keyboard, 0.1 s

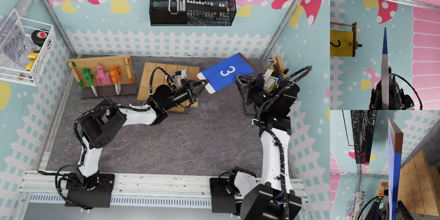R 275 603 466, -48 17 86, 27 96 -4, 25. L 161 644 482, 89 -24 39, -28 -96 5, 4. Camera 922, 0 87 48, 100 0 0

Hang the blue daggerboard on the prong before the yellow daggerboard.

R> a1 w1 L> x4
